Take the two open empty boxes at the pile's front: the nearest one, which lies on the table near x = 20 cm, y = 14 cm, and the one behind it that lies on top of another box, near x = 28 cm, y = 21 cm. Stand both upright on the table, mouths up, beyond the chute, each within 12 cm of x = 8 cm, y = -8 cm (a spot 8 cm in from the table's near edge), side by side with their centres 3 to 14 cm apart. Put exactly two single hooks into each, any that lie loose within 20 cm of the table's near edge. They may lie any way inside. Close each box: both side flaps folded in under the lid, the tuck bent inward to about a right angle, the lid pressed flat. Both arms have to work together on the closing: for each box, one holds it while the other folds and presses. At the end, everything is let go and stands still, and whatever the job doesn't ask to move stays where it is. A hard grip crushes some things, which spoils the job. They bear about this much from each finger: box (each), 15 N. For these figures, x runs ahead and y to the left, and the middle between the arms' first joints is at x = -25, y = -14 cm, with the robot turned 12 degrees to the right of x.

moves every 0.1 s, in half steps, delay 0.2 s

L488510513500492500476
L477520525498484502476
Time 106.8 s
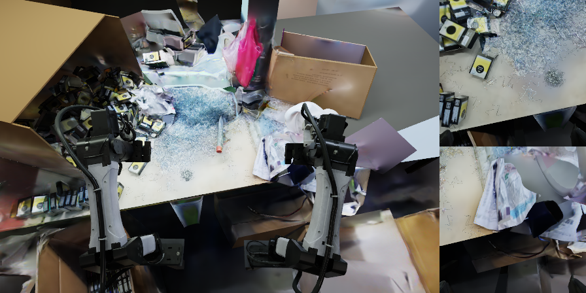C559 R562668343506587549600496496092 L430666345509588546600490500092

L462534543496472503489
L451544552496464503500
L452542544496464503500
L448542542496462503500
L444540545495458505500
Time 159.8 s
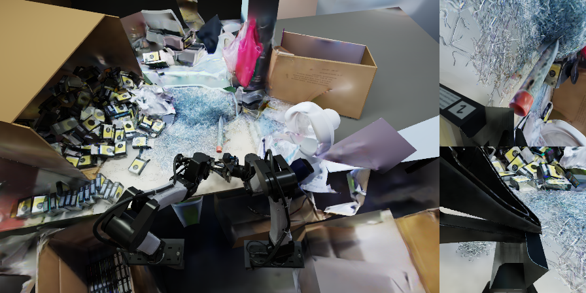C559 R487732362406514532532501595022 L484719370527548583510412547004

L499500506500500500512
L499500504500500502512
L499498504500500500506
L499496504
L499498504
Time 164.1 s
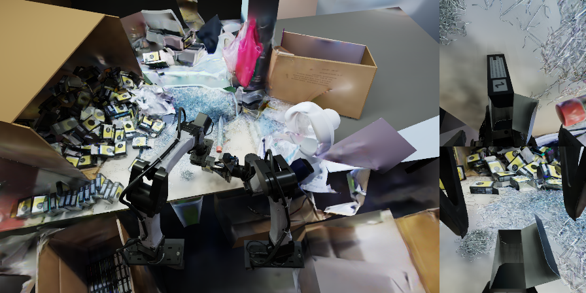C559 R487732362406514532532501595022 L483719369525595518519477595072

L497540496492502503500
L498518498
L502494500502502498500
L502484500506502499500
L499478494
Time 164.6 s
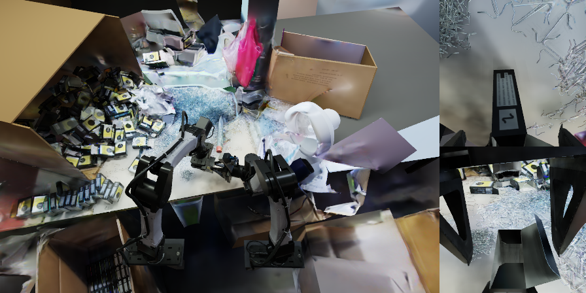C559 R487732362406514532532501595022 L483727369523597513519483597072

L497470490
L497462490506502499500
L498456488506502499500
L496458483504502499500
L495462475500504500500
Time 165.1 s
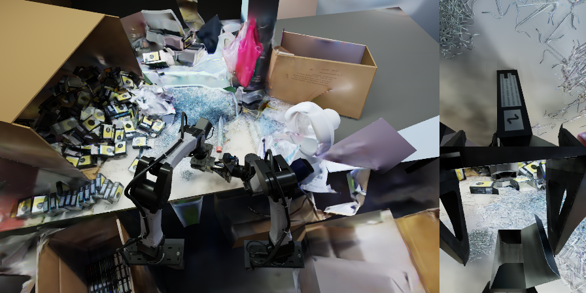C559 R487732362406514532532501595022 L482727368523597513519483597072

L493466473498504502500
L494470471496504501500
L495474475
L500474484502504498500
L500474484500506500500
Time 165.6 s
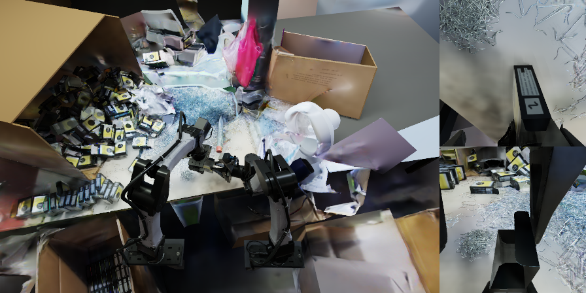C559 R487732362406514532532501595022 L481724364521597509520487597072

L498476482498506500500
L498478482498506500500
L499478480498506500500
L498480482
L500480484
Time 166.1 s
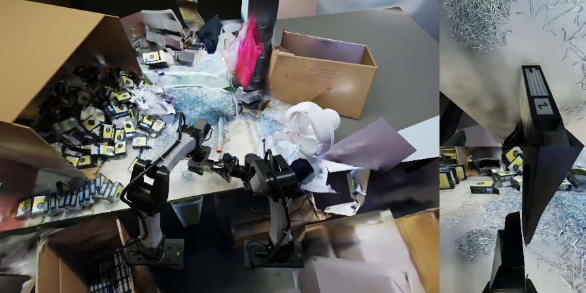C559 R487732361406514532532500595022 L480724362521598507520489597072

L500480484
L500480484
L500480484
R501502506 L500482488
R503502508 L501484494
R503502510496506499500 L502490500
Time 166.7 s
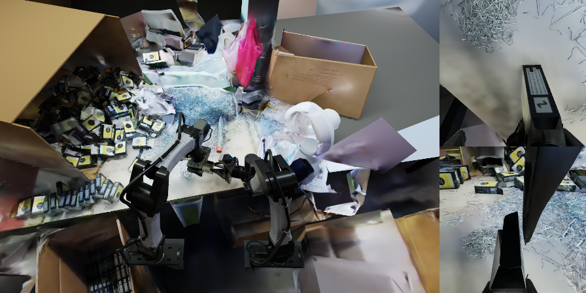C559 R487732360405513530530500595022 L479723360520598505521491597072

R503502510 L503500506
R503502510 L503502506
R503502510 L501502504
R503502510 L501504504
R503502510 L502502502
R503502510 L500502502
R503502510 L500502502
R503502510 L500502502
R503502510
R503502508
R503502510
R503502508
R503502508
R503502508 L503504492
R503502508 L504506486500498502500
R503502510 L504506484
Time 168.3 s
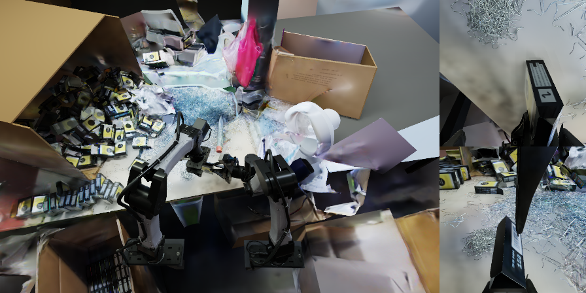C559 R487732360405513530530501595022 L479721359521598505522490597072

R503502508 L506500487
R503502508 L505494493
R503502510 L503492494
R503502510 L503492494
R503502510 L503492494
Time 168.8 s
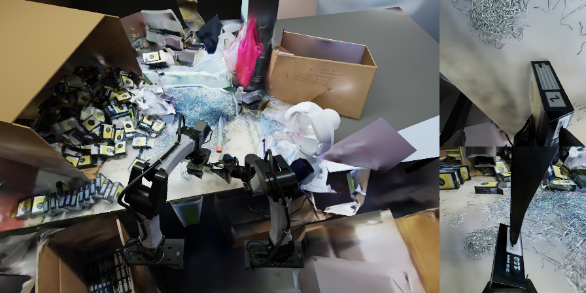C559 R487732360405513530530501595022 L480723358521598504522491597072

R503502510 L503492494
R503502510 L500500498
R503502510 L498508500498500502500
R503502508 L498512500
R503502508 L498518500494500501500
R503502508 L498524500494500503500
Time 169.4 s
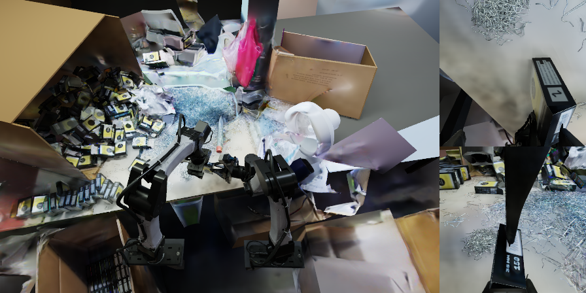C559 R487732360405513530530501595022 L480723357521598505521490597072

R503502508 L498526500492502503500
R503502508 L498524500492502503500
R503502508 L498524502492500503500
R503502508 L498522502494500503500
R503502508 L500520502494500501500
R503502508 L498520502494500501500
R503502508 L498516502
R503502508 L498516502
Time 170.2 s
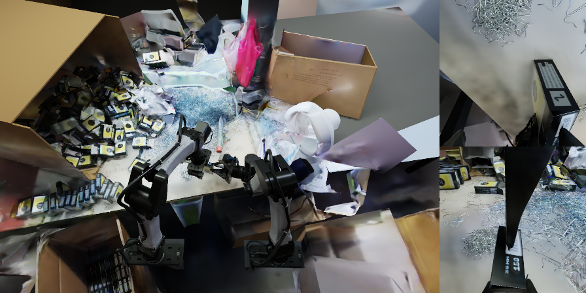C559 R487732360405513530530501595022 L480724357520598504521492597072

R503502508 L500516500
R503502508 L498516498
R501502508 L496514497
R501502508 L496514497
R501502508 L496514497
R501502508 L498514498
R501502508 L498514498
R501502508 L498514498
R503502508 L496514497
R501500504 L496498501500500502500
R500500500 L495482505504500501500
L495454505506502499500
L494426503506504499500
L474424511512518498495
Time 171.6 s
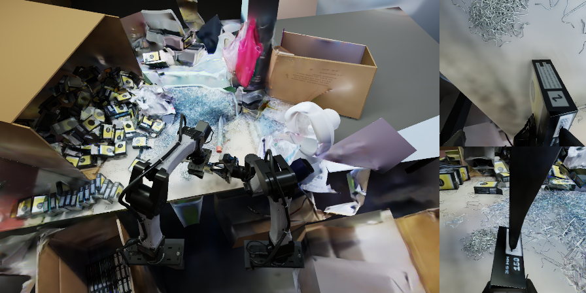C559 R487732360406513530531501595022 L480723357520598503521492597072

L453434518521530495495
R499498504500504498520 L429450517525540495500
R499498504500504498520 L418454513529548496500
R495482509508500501511 L415466503526556499500
R492460515517498506500 L415474501526558501500
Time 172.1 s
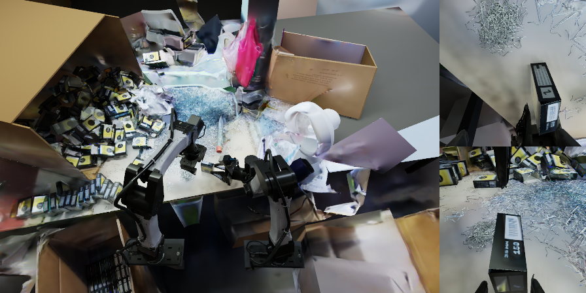C559 R488736359407518531533507594036 L473716359521598503533490594068

R507456509515496506500 L415478505526560501500
R522460503512496504500 L415476505526560501500
R539456493510496503500 L415476505528562502500
R550448484512494504500 L417476503528562502500
R553436477512492504500 L421476502526562501500
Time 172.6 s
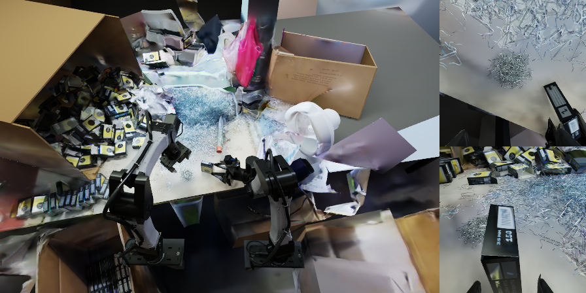C559 R490736360408518534536507593042 L457715359523597506559481578068

R552422473514490504500 L427476503526560503500
R536426474516488504500 L449476501522548501500
R527432477516488504500 L447476501524548503500
R525444475512488504500 L439476502526552505500
R519456478512490502500 L425476502525556507500
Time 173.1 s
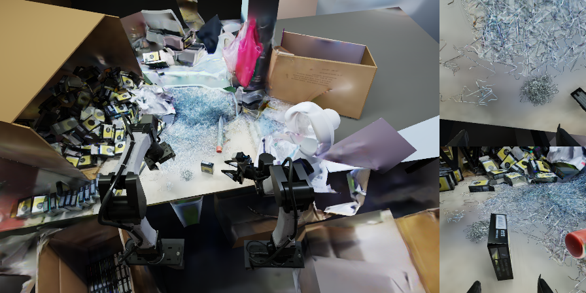C559 R501726358408518536537507592042 L442715360524597508580475554068

R508466483514490502500 L423474502525558509500
R500478486512490502500 L423474504527560512500
R500484488510492503500 L424474508526560514500
R500482488510492503500 L422474510526560514500
R500484488508492503500 L422474512526560514500
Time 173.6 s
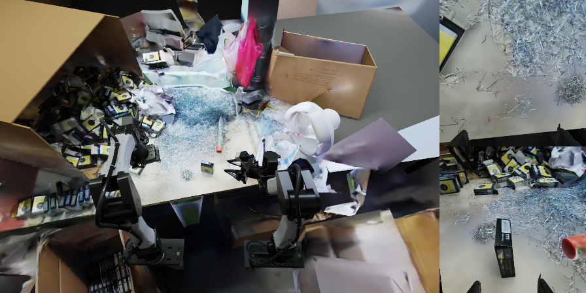C559 R504722357408517534536506593042 L427715359524597509593475526068

R501486490506494503500 L419484518528562516500
R501488494506496501500 L419494522528562516500
R501494496 L433514515523554511500
L452524512519544509500
L469528508513536506500
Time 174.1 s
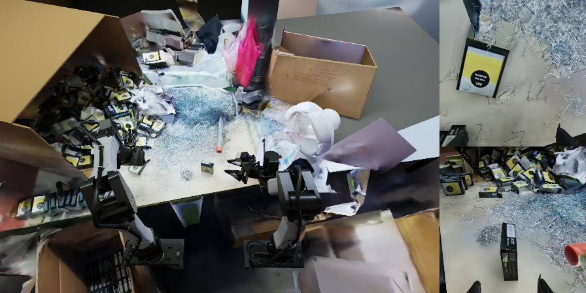C559 R504720356406515532533503594042 L411716359520597514598481492068

L482530500508528503500
L486524498508522501500
L488518496508516499500
L492512497508512499500
L494512497506510499500
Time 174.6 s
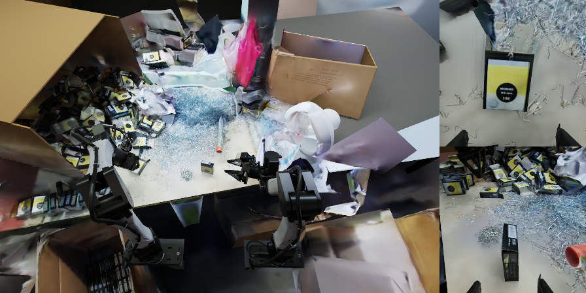C559 R504720355406514532532502595042 L404723360518597516596487474068

L496512497506510499500
L494512499506508499500
L492512499506508499500
L494508497504506497500
L498502498504504497500
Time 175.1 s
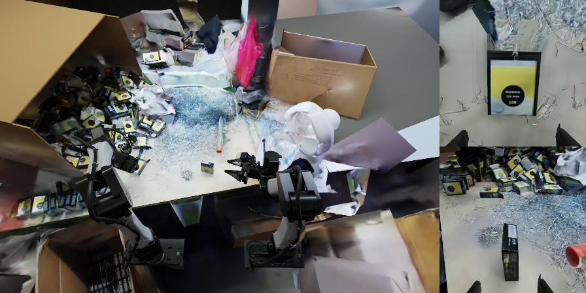C559 R504720355406515532532502595042 L403726360517597517594489468068

L500498498504502497500
L502494498504502497500
L502494498504502497500
L502494500506502497500
L502494498
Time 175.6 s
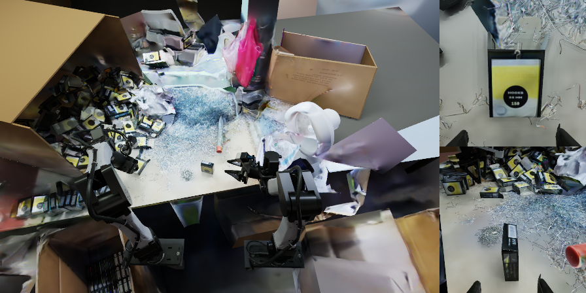C559 R504720355406515532532502595042 L402728360518597516594488467068

L502492500
L500490502
L497488504
L498490502
L498490502
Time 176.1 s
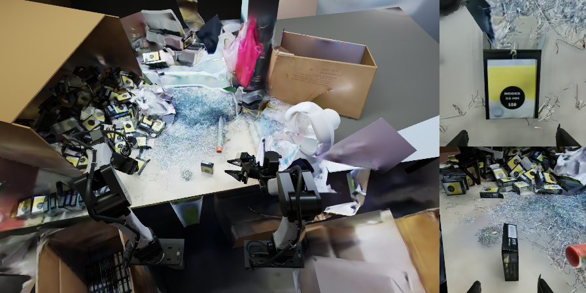C559 R504720355406515532532502595042 L402728359520596517593486466068

L500490502
L500494500
hold
hold
hold
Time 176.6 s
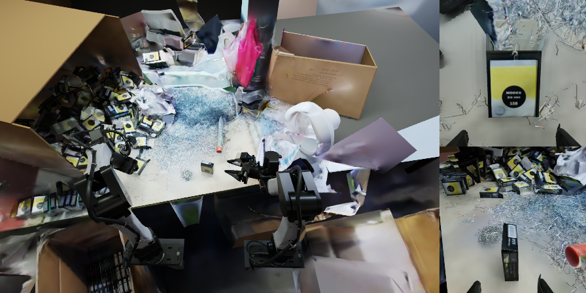C559 R504720355406515532532502595042 L402727359520596519593488466068

hold
R485516504500500498500 L512486500494488497504
R473534507501498494500 L527472497491476495500
R456556512501496492500 L536456501491466493500
R442572515499494490500 L539442509493460495500
R447562521503496490500 L528444514494464497500
R444544527505498493500 L532446514492458497500
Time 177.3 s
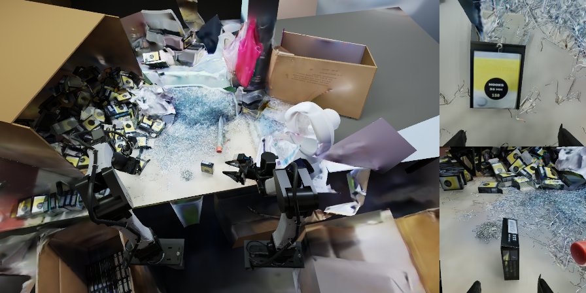C559 R500725356407517531532502595042 L407724357523596515595481476071

R440534530507500495500 L541448509489452494500
R442528527 L555454509487448492500
R449524524 L559458510489444494500
R467516520 L565470509487442494500
R480510516 L570478505485442492500
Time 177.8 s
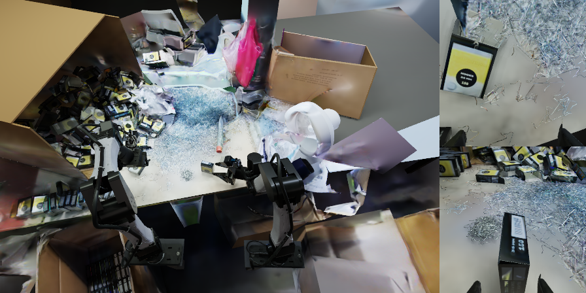C559 R490733358407521530530497595042 L417716358526596513597474501071

R486508512 L572484503485440492500
R487508510 L573486499483438492500
R487506508498498502485 L577490494483438494500
R487506506498498502485 L578494490480438495500
R489506505498498502484 L580498488478438497500
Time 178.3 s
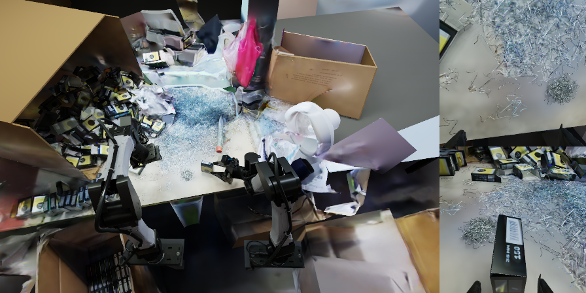C559 R488734360407521531531497595038 L432712359528595514589469534071

R494504501498498502491 L578502486476436499500
R496502501 L576502486476436501500
L574500488477436503500
L574500492477436503500
R500502498500500500507 L573498497479436503500
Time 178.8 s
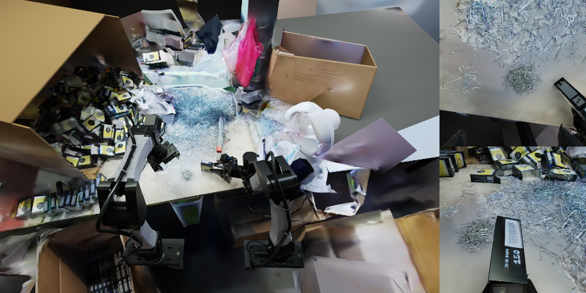C559 R487735361407521530531498595022 L450712358529595511571471564071

L574496504479436505500
L576502504479436505500
L578508504477436505500
L574510504479438505500
L552510507483452506500
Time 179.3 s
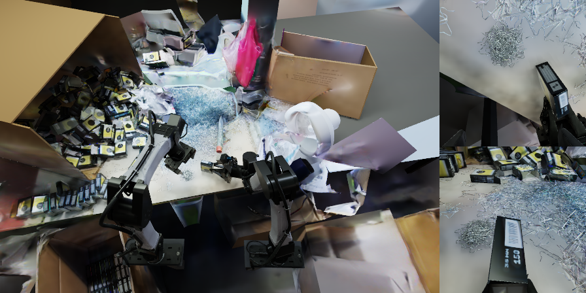C559 R487735361407521530531498595022 L466710356527596508545480587071

L539522507489464507500
L533530510491476507500
L533536508493484507500
L529538510493488507500
L523536507493492509500
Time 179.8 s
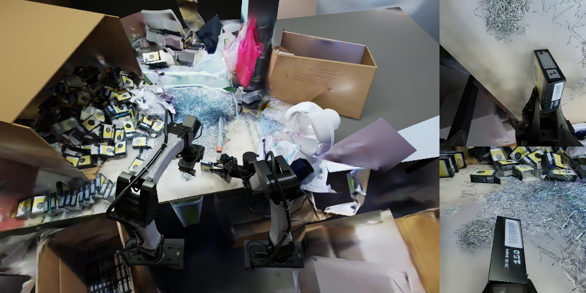C559 R487735361407520530531498595022 L475712356526596507524487596071

L514536504493494509500
L509536505495496507500
L505536505497496508500
L502542498495498509500
L501544494492498511500
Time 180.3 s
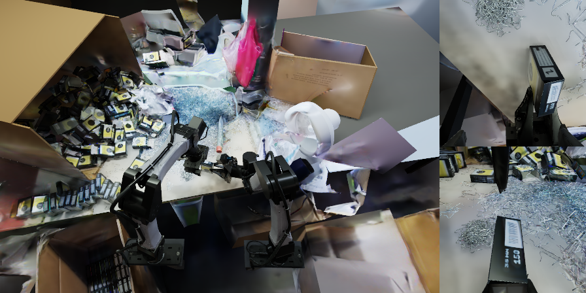C559 R487735361407520530531498595022 L479715357526596508520487597071

L501540494492500511500
L501534494492500511500
L499530496493500509500
L499530496493500509500
L499530496493500509500
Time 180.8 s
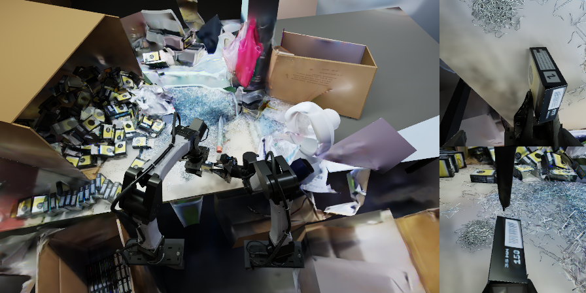C559 R487735361407520530531498595022 L480717357526596508520487597071

L499528496493500509500
L498524498495500509500
L498512500497498506500
L498504500
hold
hold
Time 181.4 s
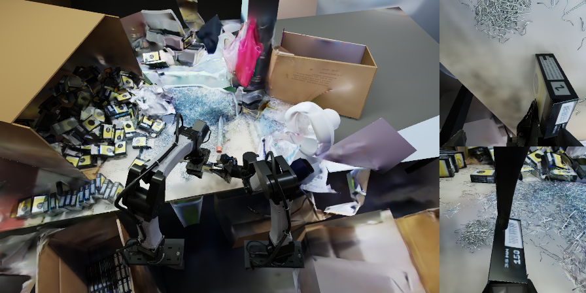C559 R487735361407520530531498595022 L480721357523597505520490597071

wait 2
L500506500500502502500
L500512502
L500516502498500502500
L498520502496500501500
L498520502
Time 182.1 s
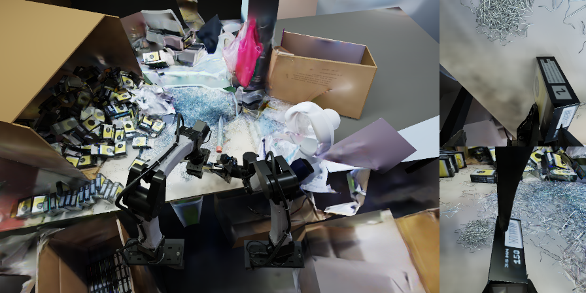C559 R487735361407520530531498595022 L479722357521598504520491598071

L497520504497500504500
L498514502
L498512502
L498512502
L498512502
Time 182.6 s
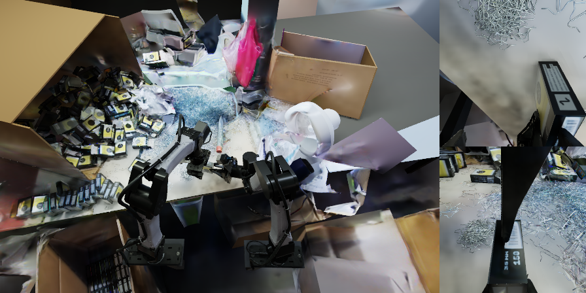C559 R487735361407520530531498595022 L479724357520598503520493598071

L498512502
L498512502
L498512502
L498512502
L498510502
L498510502
L498510502
L498512502
L498510502
L498510502
L499496506504500499500
L500480512510498497500
L497452510510500497500
L493424505510502497500
L473418507514516498496
L455418518525528495500
R500500500500500500520 L435430520527542493500
R500500500500500500520 L419442518529550496500
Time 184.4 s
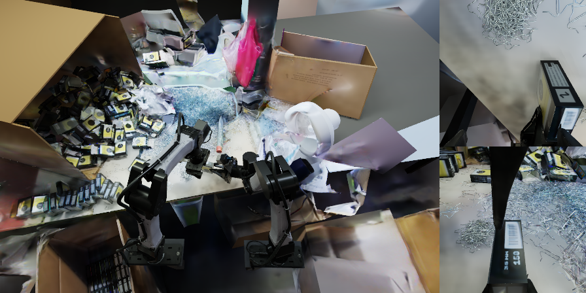C559 R487735361407520530531498595022 L478721357519598503523493597069

R497492508504500501510 L414458507526556499500
R496488512 L415466501524560501500
R511484508 L417468503524562499500
R528480504 L416466507526562499500
R543470496 L419466505526564499500
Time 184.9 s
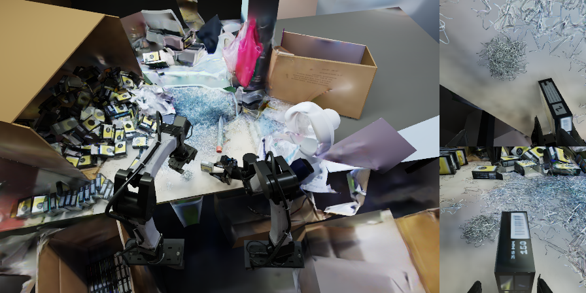C559 R487736359407522530531501595041 L463717359521598507548484586068

R556454491508498503500 L421466504526564499500
R556426489512496504500 L427466505526562499500
R554408487513494506500 L431466505526560499500
R540414489517494506500 L451466504524550499500
R534424490517494506500 L449466503524550499500
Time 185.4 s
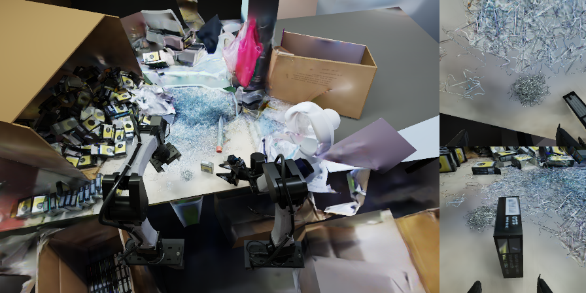C559 R496733358408525530532505594041 L446717359522597509573478565068

R530440486512494504500 L443464505524554501500
R524452489510496503500 L429464505526556503500
R513460496514496504500 L427464507526560505500
R506472497510496503500 L426464508527562508500
R506478497508496503500 L428464513527564508500
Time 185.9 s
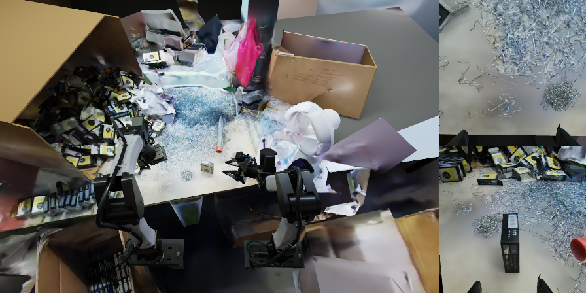C559 R502724356408523530531502595041 L433717359522597509588476540068

R506476499508498503500 L425464516529564510500
R506476501508498503500 L425464520529564510500
R504480501506498503500 L424474522529564510500
R502488498 L424484522527562510500
R500494500 L437502520525556507500
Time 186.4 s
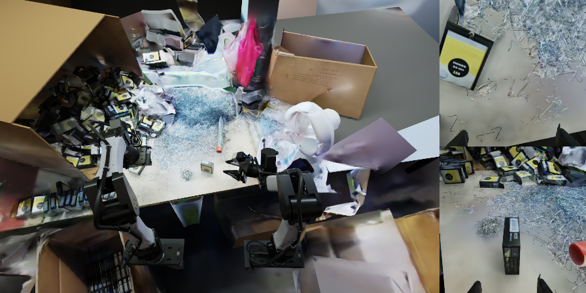C559 R502722356407522530530500595041 L418717358519597511598480507068

R500496500 L453508520522546505500
L470512514518538502500
L481516506514530500500
L488512502510524497500
L490506501511518495500
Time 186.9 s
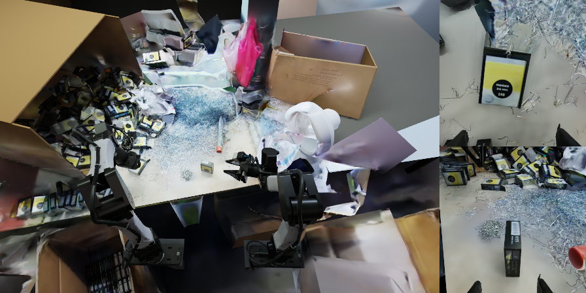C559 R502721356407521529529499596041 L406722360516598515597487479068

L494504503511514495500
L494502501511512495500
L496500503509510495500
L496500503509510495500
L496500503509508495500
